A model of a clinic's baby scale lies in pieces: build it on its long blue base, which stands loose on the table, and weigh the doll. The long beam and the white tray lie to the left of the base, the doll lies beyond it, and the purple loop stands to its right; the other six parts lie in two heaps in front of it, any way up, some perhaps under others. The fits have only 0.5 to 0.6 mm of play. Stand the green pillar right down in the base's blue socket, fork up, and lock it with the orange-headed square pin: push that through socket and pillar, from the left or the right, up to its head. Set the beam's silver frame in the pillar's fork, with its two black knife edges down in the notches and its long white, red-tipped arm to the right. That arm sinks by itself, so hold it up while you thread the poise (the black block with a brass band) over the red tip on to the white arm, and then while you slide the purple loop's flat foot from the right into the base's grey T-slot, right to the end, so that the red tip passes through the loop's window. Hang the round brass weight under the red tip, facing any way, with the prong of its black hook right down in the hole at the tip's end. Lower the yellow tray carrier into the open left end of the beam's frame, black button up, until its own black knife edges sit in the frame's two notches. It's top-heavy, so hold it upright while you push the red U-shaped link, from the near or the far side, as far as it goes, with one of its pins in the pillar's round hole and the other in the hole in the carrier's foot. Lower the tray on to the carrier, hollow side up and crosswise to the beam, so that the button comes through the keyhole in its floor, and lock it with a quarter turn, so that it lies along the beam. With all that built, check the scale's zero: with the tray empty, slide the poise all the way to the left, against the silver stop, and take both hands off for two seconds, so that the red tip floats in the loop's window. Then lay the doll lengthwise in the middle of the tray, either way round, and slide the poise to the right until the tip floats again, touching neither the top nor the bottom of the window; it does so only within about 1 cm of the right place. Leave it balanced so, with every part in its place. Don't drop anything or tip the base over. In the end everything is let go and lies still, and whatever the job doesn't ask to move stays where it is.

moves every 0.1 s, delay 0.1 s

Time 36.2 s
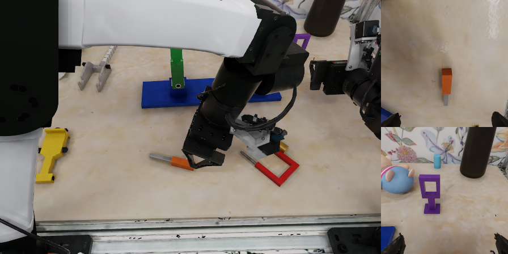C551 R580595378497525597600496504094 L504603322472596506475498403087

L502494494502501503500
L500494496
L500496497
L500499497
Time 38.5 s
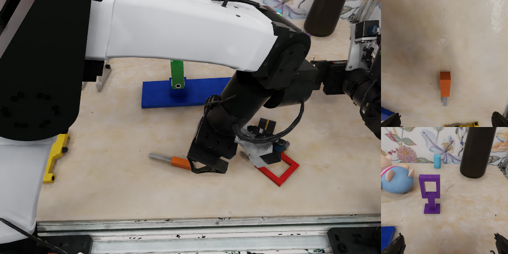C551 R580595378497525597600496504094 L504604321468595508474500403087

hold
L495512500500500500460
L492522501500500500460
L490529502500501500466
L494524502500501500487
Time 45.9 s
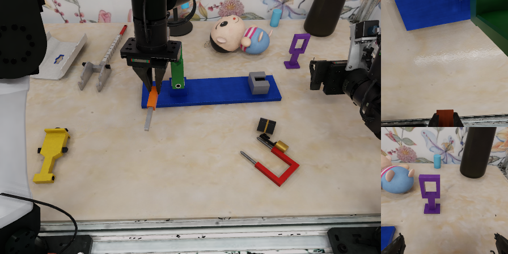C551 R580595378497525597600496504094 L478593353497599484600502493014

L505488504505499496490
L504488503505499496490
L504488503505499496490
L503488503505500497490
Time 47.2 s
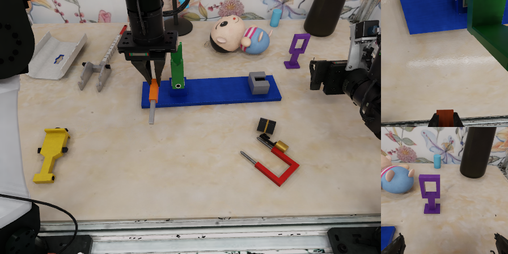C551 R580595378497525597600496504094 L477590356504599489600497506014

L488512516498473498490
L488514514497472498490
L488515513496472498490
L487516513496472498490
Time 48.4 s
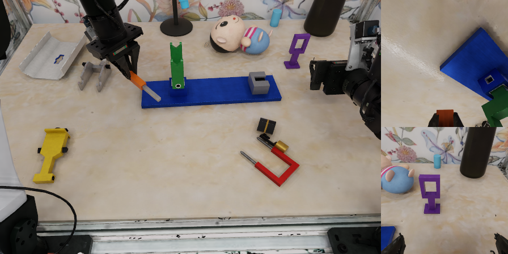C551 R580595378497525597600496504094 L461597369521598495561491578014

L484525510493472496490
L485524510493472496490
L486523510494472496490
L486524510493472496490
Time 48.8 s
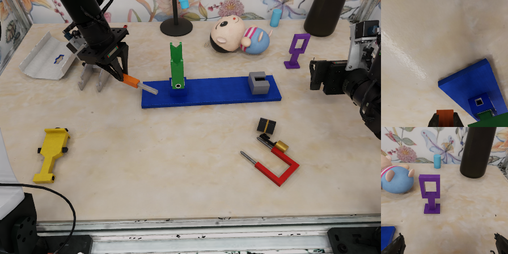C551 R580595378497525597600496504094 L455601372526597499537491593014

L486525509493472495490
L486525509493472495490
L490527507492474495490
L494527506492476495490
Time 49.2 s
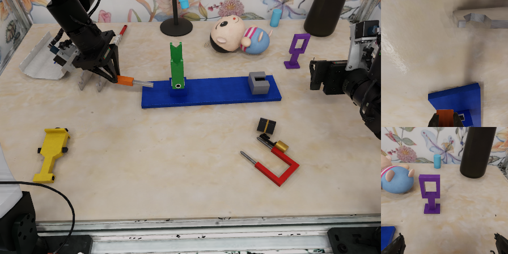C551 R580595378497525597600496504094 L450605374530595503510494599014

L504526504493482496490
L509525501494488497490
L512523500495493498490
L512521499495496498490
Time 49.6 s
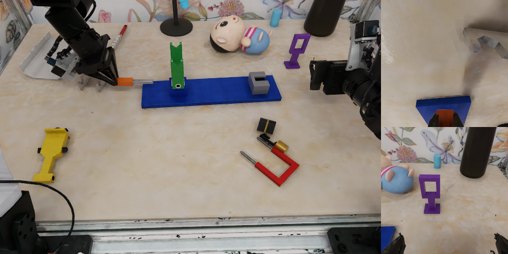C551 R580595378497525597600496504094 L450609376532594506494496600014

L513521497495498499490
L513521495495499499490
L513521494495499499490
L511520494495499499490
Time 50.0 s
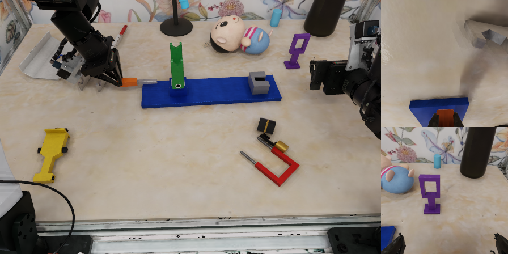C551 R580595378497525597600496504094 L453610376533594507492496600014

L508519495495499499490
L506518494495500500490
L505517494494500500490
L505517493494501500490
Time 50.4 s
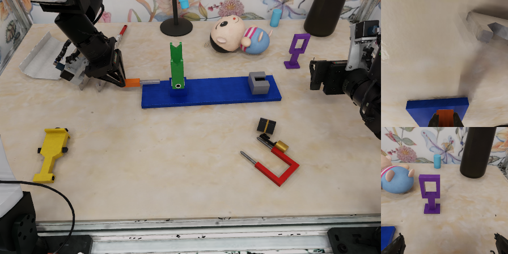C551 R580595378497525597600496504094 L454611377533594507491495599014

L504516493494501500490
L504515493495501500490
L504512494496501500490
L503507496
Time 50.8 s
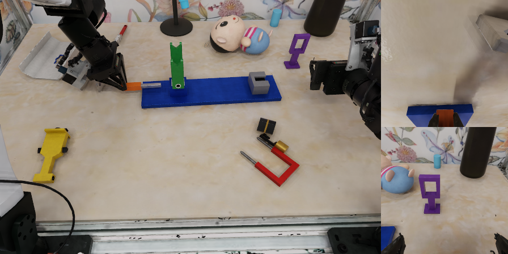C551 R580595378497525597600496504094 L454614376533594504491499600014

L501503498
L500502499
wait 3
L503501499
L506500499
L508500499
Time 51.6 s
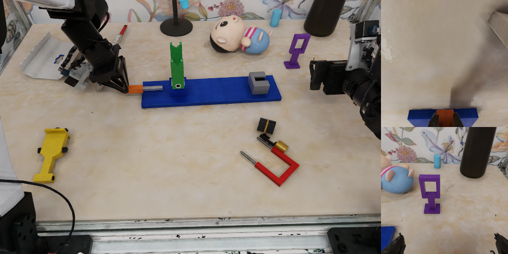C551 R580595378497525597600496504094 L456615375533594503492500600014

L510499499
L509499500
L508499500
L505499501
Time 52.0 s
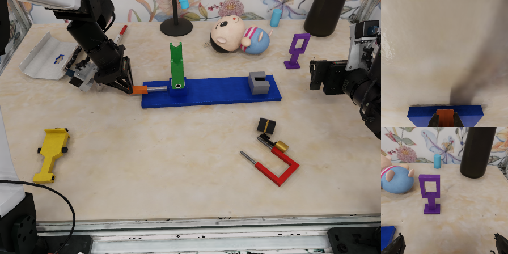C551 R580595378497525597600496504094 L459615375534594503492500600014

L502499501
hold
hold
hold
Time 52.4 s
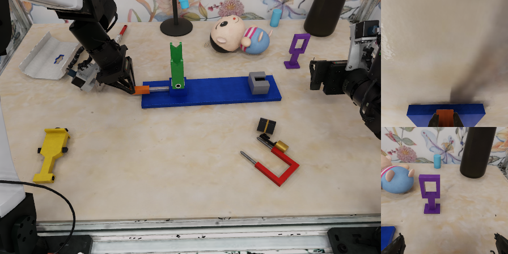C551 R580595378497525597600496504094 L459615375534594503492500600014

hold
L502498501
L505498502
L508497502
L508496502
L507496503
L506496503
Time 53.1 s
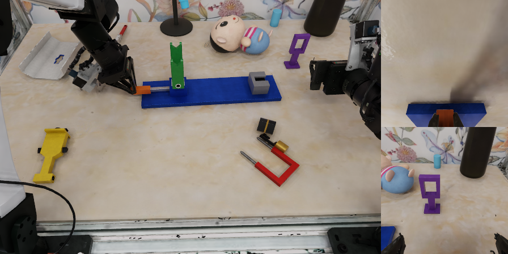C551 R580595378497525597600496504094 L460615375533594503491501600014

L506496503
L506496503
L506496503
L506496503
L506497503
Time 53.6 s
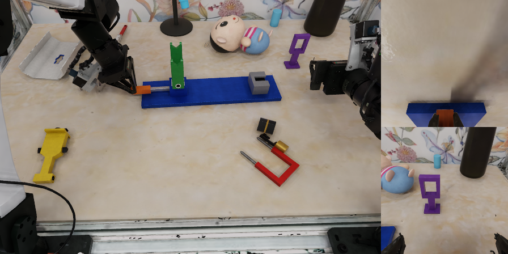C551 R580595378497525597600496504094 L460614375533594503491500600014

L504498501
hold
L497499500
L497498500
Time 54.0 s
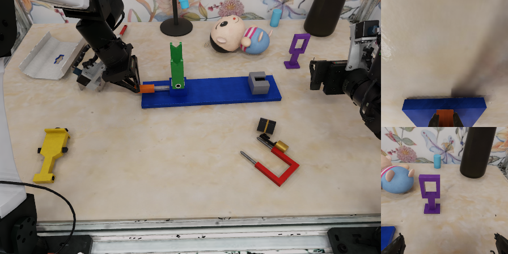C551 R580595378497525597600496504094 L462615375533594503492499600014

L498499500
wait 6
L505500500499500499509
L511500500
L517500501
L520501502
L518501502
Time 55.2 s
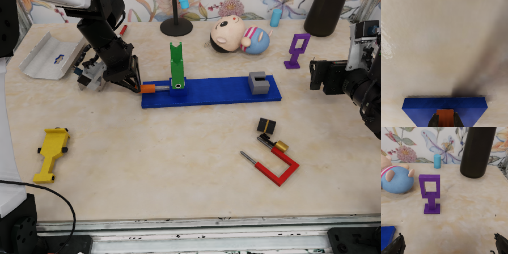C551 R580595378497525597600496504094 L464614375533594502492501600014

L517501502
L515501502
L514502502
L516502502
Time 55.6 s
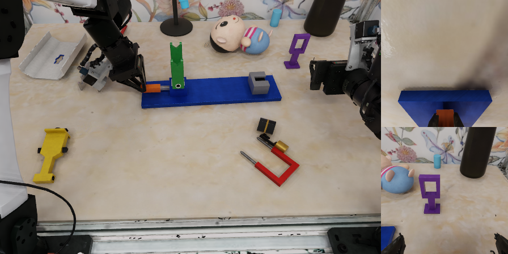C551 R580595378497525597600496504094 L466614375534594501491502600014

L519502503
L521502503
L524501503
L522501502503501499500
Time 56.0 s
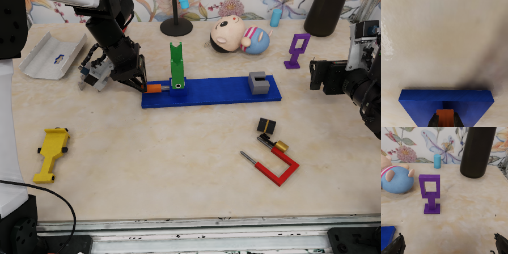C551 R580595378497525597600496504094 L469614376533595501491502600014

L516501503
L511501502
L510501502
L510501501
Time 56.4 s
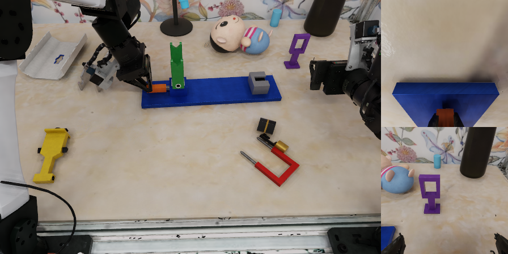C551 R580595378497525597600496504094 L470614376533595501491502600014

L509501501
L509502501
L508501501
L505501501
